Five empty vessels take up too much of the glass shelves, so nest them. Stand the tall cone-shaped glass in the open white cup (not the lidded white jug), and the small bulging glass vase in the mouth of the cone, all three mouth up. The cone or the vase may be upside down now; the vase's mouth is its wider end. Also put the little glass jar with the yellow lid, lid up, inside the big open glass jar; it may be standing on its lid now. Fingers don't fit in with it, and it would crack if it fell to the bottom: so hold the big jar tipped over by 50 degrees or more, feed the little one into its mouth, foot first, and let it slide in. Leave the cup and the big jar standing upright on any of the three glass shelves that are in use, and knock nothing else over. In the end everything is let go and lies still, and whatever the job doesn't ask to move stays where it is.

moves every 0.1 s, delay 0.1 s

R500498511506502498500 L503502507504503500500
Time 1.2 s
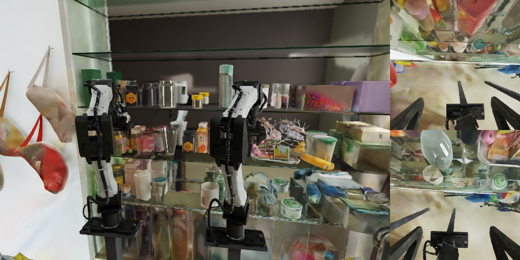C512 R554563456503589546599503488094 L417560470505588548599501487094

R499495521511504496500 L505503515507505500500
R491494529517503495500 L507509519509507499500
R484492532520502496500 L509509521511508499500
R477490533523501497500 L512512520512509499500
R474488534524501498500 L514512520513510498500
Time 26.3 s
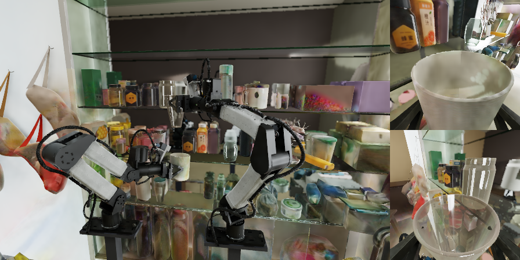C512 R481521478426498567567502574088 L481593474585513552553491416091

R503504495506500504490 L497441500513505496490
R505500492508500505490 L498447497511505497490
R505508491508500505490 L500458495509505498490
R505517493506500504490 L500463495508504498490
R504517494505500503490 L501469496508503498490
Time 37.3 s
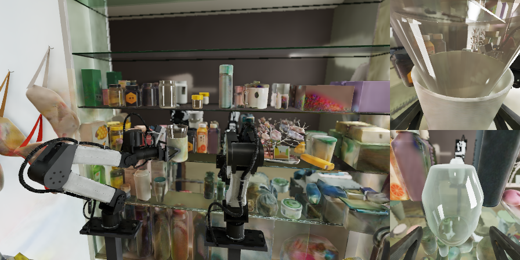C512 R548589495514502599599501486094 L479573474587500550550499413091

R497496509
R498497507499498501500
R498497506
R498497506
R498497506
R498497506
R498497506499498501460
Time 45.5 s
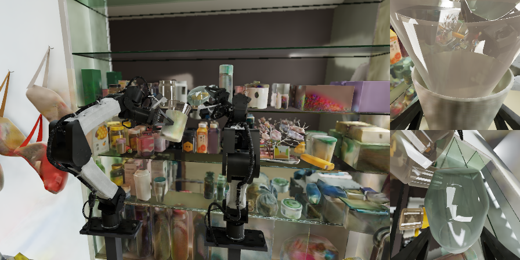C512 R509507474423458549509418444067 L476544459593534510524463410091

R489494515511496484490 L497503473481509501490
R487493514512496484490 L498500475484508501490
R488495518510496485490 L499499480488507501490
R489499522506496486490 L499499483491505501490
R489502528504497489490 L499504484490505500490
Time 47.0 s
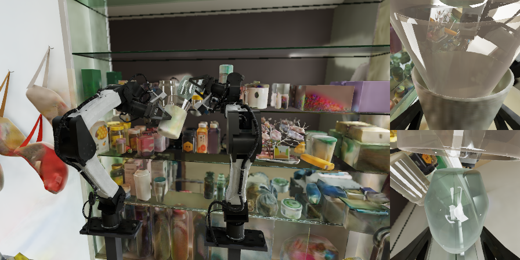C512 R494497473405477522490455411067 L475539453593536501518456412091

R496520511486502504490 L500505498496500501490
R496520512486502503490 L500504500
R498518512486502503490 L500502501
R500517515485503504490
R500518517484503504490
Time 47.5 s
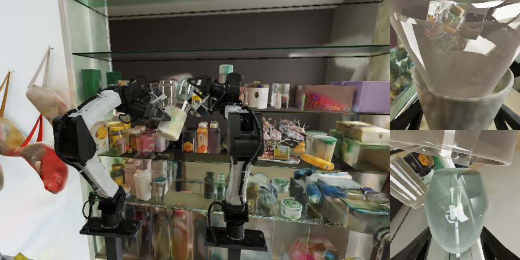C512 R492498471405477520491458410067 L475540453593536500518453413091

R500519518484503504490
R500518518484503504490
R501518518484503504490
R501514517486503504490
R502508515489503504490
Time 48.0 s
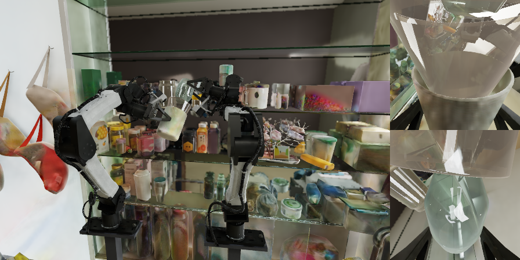C512 R492502473405478522491451413067 L475540453593536500518453414091

R501504510492503503490
R501502506495502502490
R500501503497500501490
hold
hold
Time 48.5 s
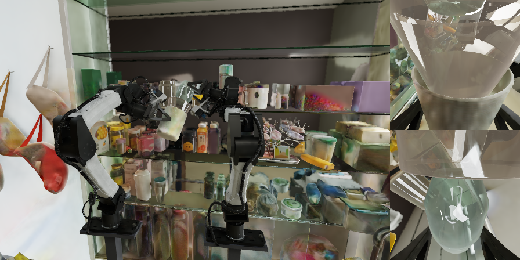C512 R493503476407477527490444418067 L475540453593536500518453414091

hold
hold
hold
hold
hold
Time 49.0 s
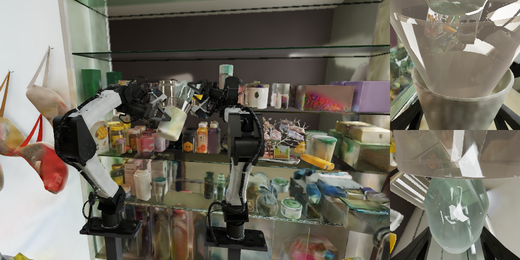C512 R493503476407477527491443418067 L475540453593536500518453414091

hold
hold
hold
hold
hold
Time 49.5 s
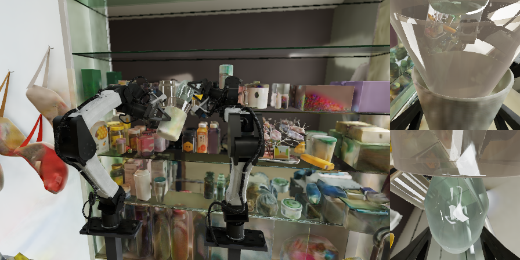C512 R493502476407476526491445417067 L475540453593536500518453414091

hold
hold
hold
hold
hold
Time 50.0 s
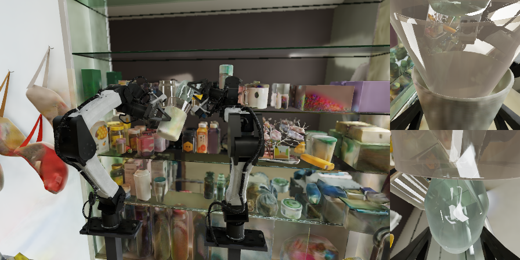C512 R492503475406477526491445417067 L475540453593536500518453414091

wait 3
R497505496499501499490
R494511493
R491517488
R491518485
R493515487500503500490
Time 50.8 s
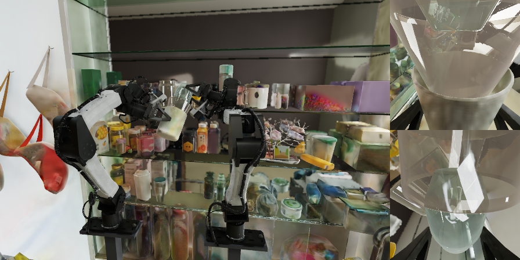C512 R489507472405479523492444417067 L475540453593536500518453414091

R496511491501504501490
R498510496500505502490
R499510498499505502490
R499508499499505502490
R499506497500504502490
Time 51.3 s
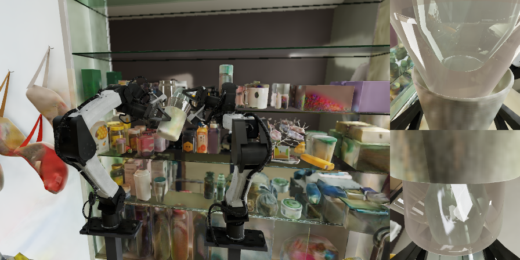C512 R487511469405479523492445417067 L475540453593536500518453414091

R499506496500504502490
R500506495499503502490
R501504496500503502490
R501502498500503502490
R501500499500503502490
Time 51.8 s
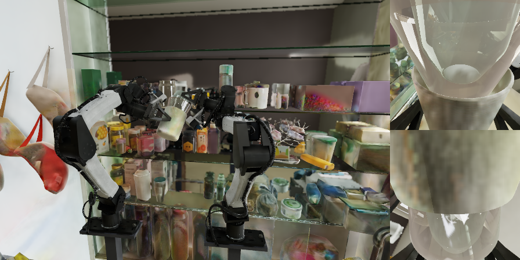C512 R486513468405478524492444418067 L475540453593536500518453414091

R502499499501503501490
R502499499501503501490
R502499499501503501490
R502499499501503501490
hold
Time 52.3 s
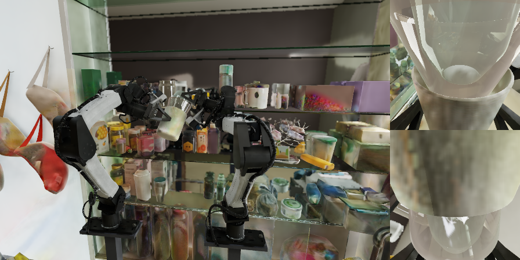C512 R487513468406477525491444417067 L475540453593536500518453414091

hold
hold
hold
hold
R500501500499500500516
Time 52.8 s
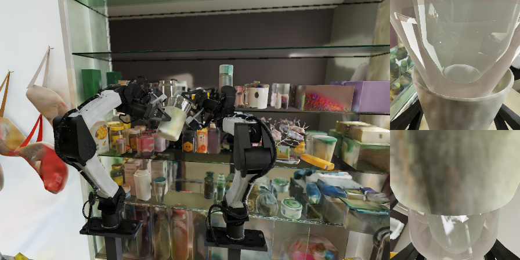C512 R487513468406477526491445417067 L475540453593536500518453414091

R500501500499500500516
R499501499499499500513
R498503500 L501497498
R498504501 L501496496501502498490
R499504502 L501496497501502498490
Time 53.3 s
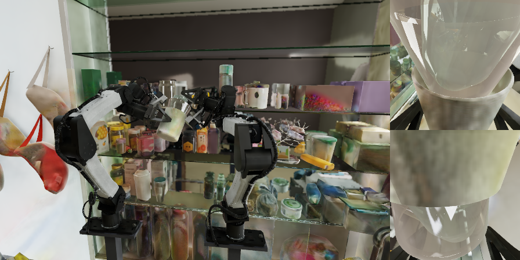C512 R487512467407476527490445417082 L475542454592538501521452415091

R507502496500496499500 L499502504504496500490
R515499491501493499500 L498508511507491502490
R521499491502494499500 L497508514511487503490
R522500491502495498500 L495502517515485503490
R520501491500496498500 L494495519519484501490
R518502492498496498500 L493492523522482500490
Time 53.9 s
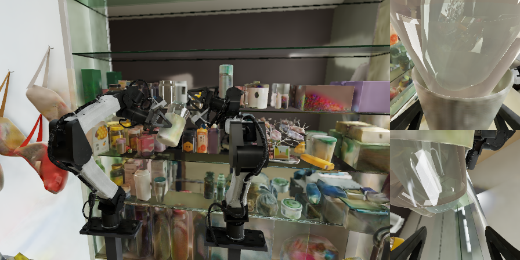C512 R495511466407474525492446416082 L474548456590542513533457416091

R519501500492498503500 L491493526523479500490
R520501508487500507500 L489491528524477499490
R517498509481500512500 L487488530525475498490
R513494508478500515500 L485485532527474497490
R510491509476500518500 L484481532527473495490
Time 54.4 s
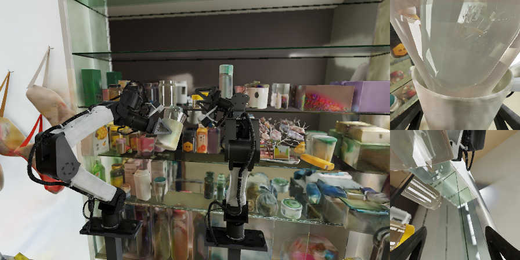C512 R501510468408471528497435424082 L471555460583542536550472418091

R509488511475501520500 L482478533528472493490
R509489514473501522500 L480474532528472491490
R509492519471502523500 L478470532529471489490
R509496522470502523500 L477466531529471488490
R510499524470503522500 L476462530529470486490
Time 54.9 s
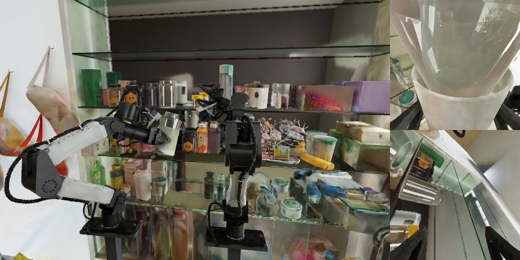C512 R503505470416459536513420441082 L467563464573537558566485426091

R510500524471504521500 L474460530529470485490
R510502523471505521500 L472458530529469483490
R510501521472505521500 L469457530529468482490
R510499520473505521500 L467456529530468482490
R511500520473506520500 L466456526529468481490
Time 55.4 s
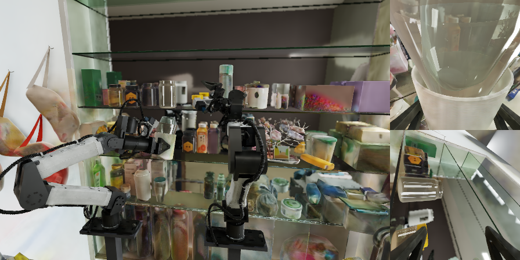C512 R505503475428453550532413464082 L464570470561525575578495438091

R511500519473506520500 L464456524529468481490
R510499516474506520500 L467460522527470481490
R510497512476507520500 L469464520525471481490
R510494507477507520500 L471463520523474481490
R510493505478507520500 L473461520522477481490
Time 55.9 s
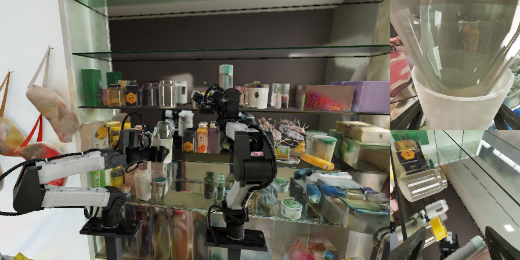C512 R507506481441456568551414489082 L462577476546512588589501454091

R510492503478507520500 L480449523522482480490
R510494503478506520500 L488442526521487481490
R510495502478507519500 L490436531520488482490
R511497501478507519500 L493431531521490483490
R510496499485505514500 L492430520521492483490
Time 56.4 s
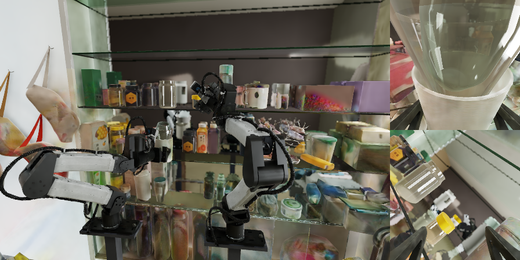C512 R507507482454466582568427508082 L462579487537507592593500463091

R510495498492504510500 L490426510522493483490
R508493497497503506500 L487424502522494482490
R505489495500501504500 L486428501521493483490
R503490495495502508500 L488432513520492485490
R503490494490503513500 L491434524519491486490
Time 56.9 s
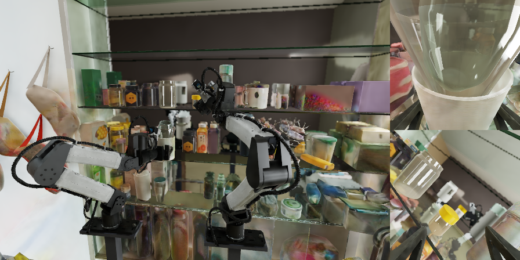C512 R509510484460472587574434512082 L464576489539503592592499461091

R503493495485504516500 L495440533519491487490
R505499498482506517500 L499448534518493489490
R507504500480507517500 L500456533517494490490
R508506498480508518500 L500456534517494490490
R507508500480508517500 L497466525516494490490
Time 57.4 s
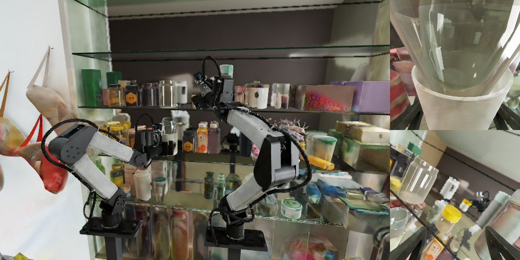C512 R509508480469481593586453519082 L467576504535503594594499465091

R506509502481508516500 L495476517514494491490
R505508503484507513500 L492480509513495492490
R504508503484507514500 L494486506511496493490
R503506502483507515500 L495494505509497495490
R500505504482508517500 L498502503505498497490
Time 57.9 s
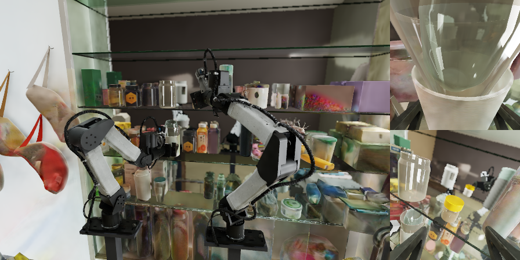C512 R510512480478497598594473521082 L469581508536503593593499464091

R499505506483508517500 L500506502502499499490
R500507506487507513500 L498508501
R498507510488506513500 L496508501
R495503512489505513500 L494507501500497499490
R495497510493504512500 L492508500499496500490
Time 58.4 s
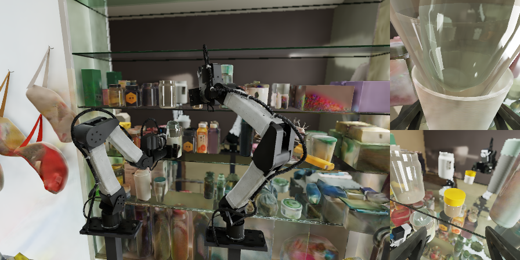C512 R509514483486512598599493515082 L471581509539500592592499461091

R495498510495503508500 L492508500499496500490
R496501510496502505500 L492508500499495500490
R497496508498502504500 L491508501499495500490
R498493509500502504500 L491508501499495500490
R498494510500502503500 L493508501499496500490
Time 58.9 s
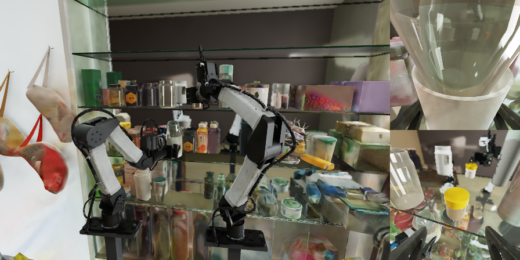C512 R507516487488518598599500512082 L471581508539499592592499461091

R498495511 L493508501498496500490
R498494510500501502500 L494507502498496501490
R500494507 L496508502497497501490
R501492504 L497508501497498501490
R501493502 L499508501497499501490
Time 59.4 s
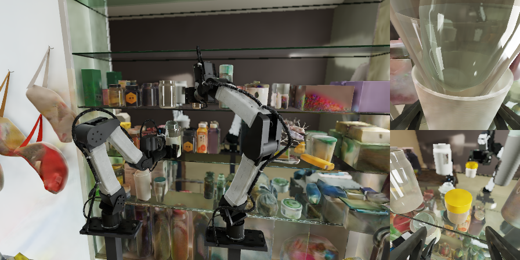C512 R506517490489519597599501511082 L469581509536498593593499464091

R501493502 L500508500
R501493503 L501507500
R500494502 L501507500
R498496502 L501507500
R497499501 L501507500
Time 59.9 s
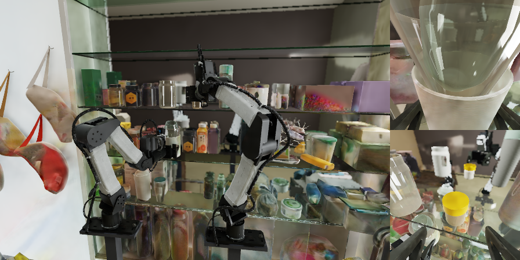C512 R507515490490518598599501510082 L469581509535498594594498465091

R497499501 L501507500
R498499500 L501507500
L501507500
L501507500
L501507500
L500506500
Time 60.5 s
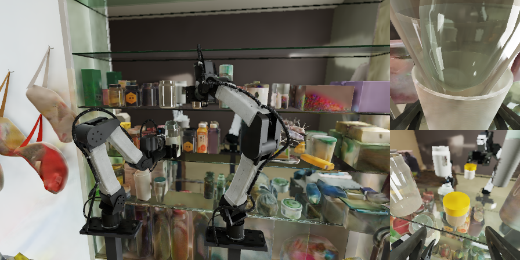C512 R506515490489519598599501511082 L469581509535498594594498465091

L500506500
L500506500
L501506500
L501506500
L501506500
L500506500498501501514
L500505500498501501505
L501505500
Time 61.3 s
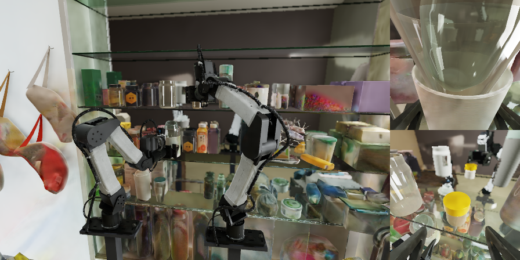C512 R506515490489519598599502511082 L469584509535502594594499465094

L501495499
L500482499507501497500
L500479500508500496500
L496486492505499499500
L493493484502498501500
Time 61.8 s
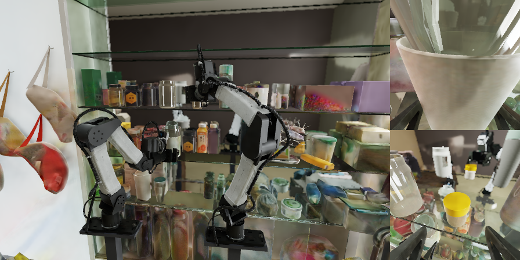C512 R506515490489518598599502511082 L469588509535508593594500465094

L489496475501498502500
L487498470499497503500
L486500467498498504500
L485503466497498505500
L487488471499498504500
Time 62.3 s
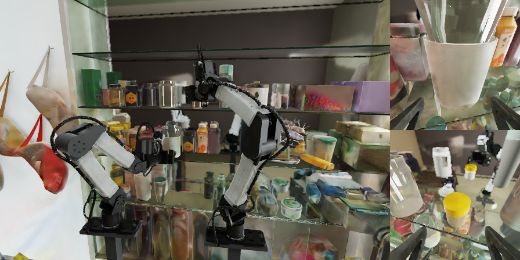C512 R506515490489518598599502511082 L464586497535507593594500465094

L491474476501498503500
L494459483502497503500
L495447489502497503500
L494434491503497502500
L492430489503497503500
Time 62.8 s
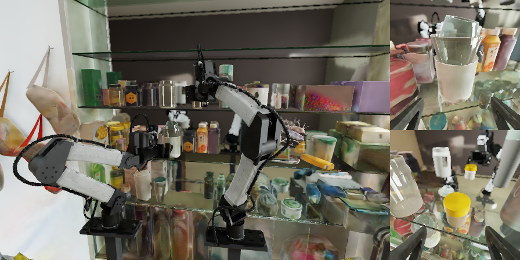C512 R506515490489518598599502511082 L462570490535503594594499465094

L492433488502498504500
L493436488501498505500
L492436489501498505500
L492435488502499504500
L494434492503500503500
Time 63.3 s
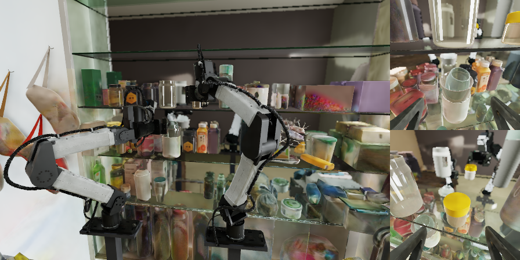C512 R506515490489518598599502511082 L461543486534498594594498466094

L497437497503501503500
L501445504503501503500
L503451508504501502500
L504470510503501503500
L504483508502501503500
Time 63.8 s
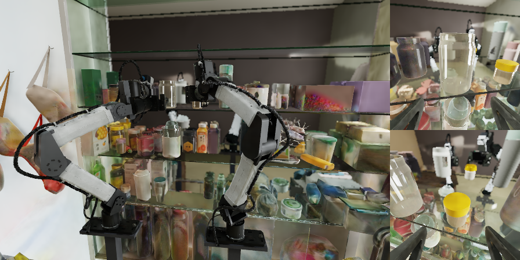C512 R506515490489518598599502511082 L460518488533492594594497467094

L503491506501501503500
L502490504502501502500
L500486504503501502500
L500485503503501501500
L500484500503501501500
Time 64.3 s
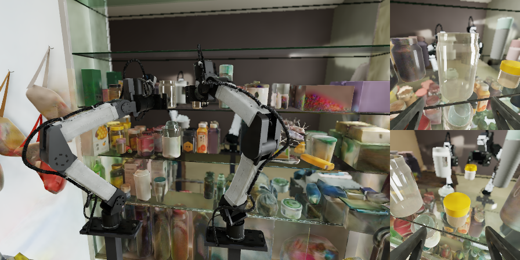C512 R506515490489518598599502511082 L461519492532495595595499468094

L501485497504501501500
L500486496504501500500
L500487496504501500500
L499487496503501501500
L500487496503501501500
L500488496503501500500
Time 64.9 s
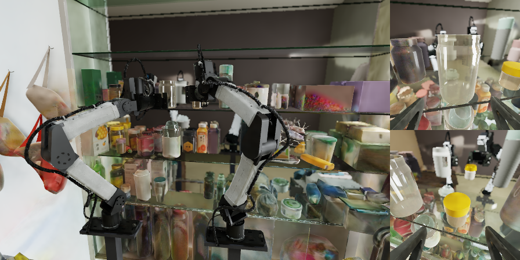C512 R506515490489518598599502511082 L461518492532495594595499468094

L500492497
L500497499
L500498499
L501498499
hold
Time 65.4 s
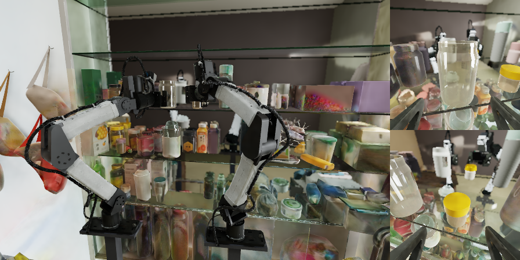C512 R506515490489518598599502511082 L461516492533493594594500467094

hold
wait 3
R498498506500499500500 L503496506501501499500
R495496512501497501500 L507493512502502499500
R494496520501497501500 L510492520502502499500
R491496526501497501500 L512494527
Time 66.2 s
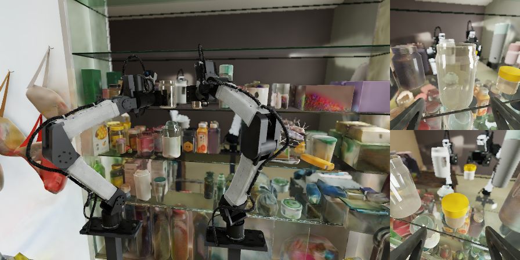C512 R507515492489518598599503510082 L462515494534494594594501466094

R490496529 L512494530
R491494529502498500500 L510493529503500498500
R492492525503498500500 L507491525504500498500
R493491522503498500500 L505487520505500497500
R493491518503498500500 L503486516505500497500
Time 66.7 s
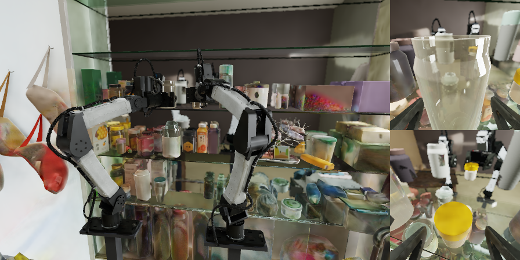C512 R506518502489520597599503510082 L467518506534498594594502466094

R494490515 L503488514504500497500
R494491512502499500500 L501490510503500497500
R495491510 L500491508503500497500
R496492508 L499492505503499497500
R498493506502500499500 L499492503503499497500
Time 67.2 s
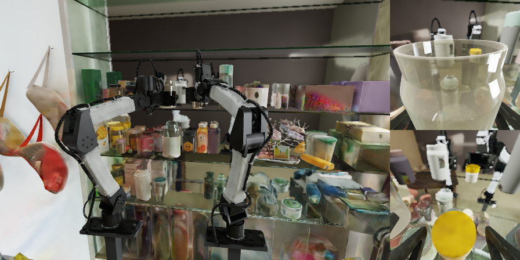C512 R505517506489520597599503511082 L469517510534497594594502466094

R498494505 L499492502503499497500
R497494505 L499492502503499497500
R497494505 L499492502503499497500
R497494505 L499492502503499497500
R497495504501500500460 L499493502503499498463
R498496502501500500460 L498495501502499498463
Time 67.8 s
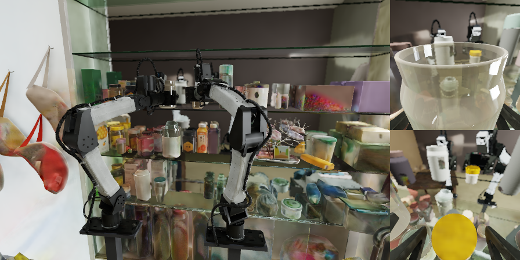C512 R505516507489519598599502511064 L468516511533495594594502467082

R499497501501500500474 L501497500501500499476
R500499500500500500486 L500497500501500499476
R500499500500500500486 L500497500501500499476
R500499500500500500486 L499497500
R499499498499500499490 L500495500499500500490
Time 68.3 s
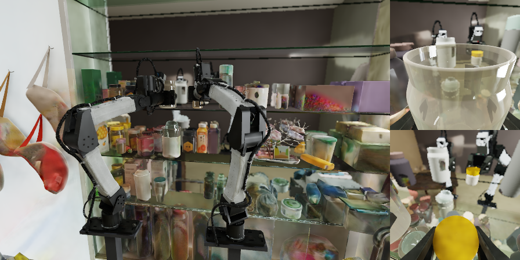C512 R505516507489518598599502511052 L468516511533495594594501467083

R500498497497499499490 L500492499498500502490
R501492496498500499490 L499481498499500501490
R502490496 L497470495501500500490
R501494496497500499490 L496465492503500498490
R501499497496500498490 L494460490506500496490
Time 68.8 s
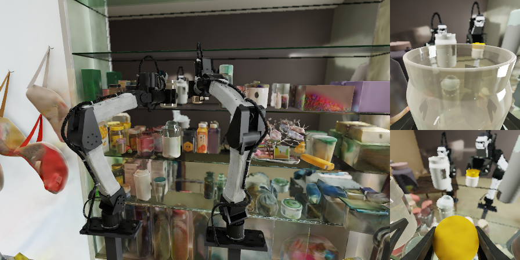C512 R505508507489514598599504511052 L469516513533502594594503467083

R501508498495501497490 L493461488508500495490
R501512499494500497490 L492461487510500494490
R501514499494500497490 L492461486511500493490
R501513498495500497490 L492461486511500493490
R501512498495500498490 L492461486511500493490
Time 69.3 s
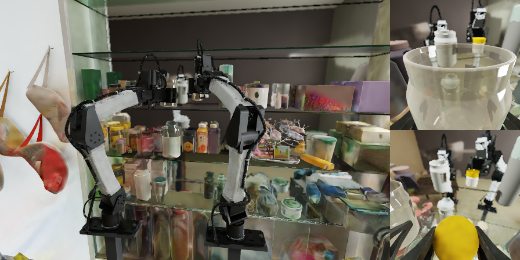C512 R505506507489514598599504511052 L470516513533505594594504467083

R501511498496501498490 L492461486511500493490
R501510498496501498490 L492461487511500493490
R501508499497501499490 L492464487510500494490
R500505499 L493469489509500494490
R500503500 L494476490508500495490
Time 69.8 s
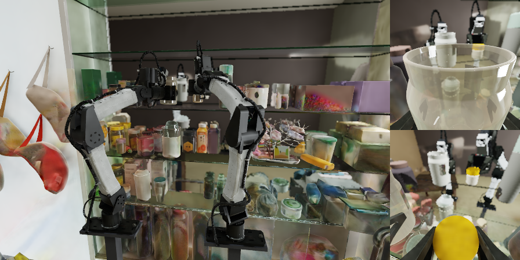C512 R505509506489518598599502511052 L469511512533502594594503467083

L495481492507500496490
L497486495505500497490
L499493499503500498490
L501499502
L502502503
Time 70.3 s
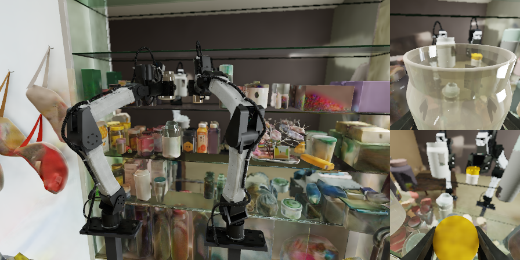C512 R505509506489518598599502510052 L467506510533495594594501467083

L502502503
L502502503
R502505493498501500490 L498515496496498503490
R505510486497503499490 L495528488492496507490
R506511484496503499490 L494531487491496507490
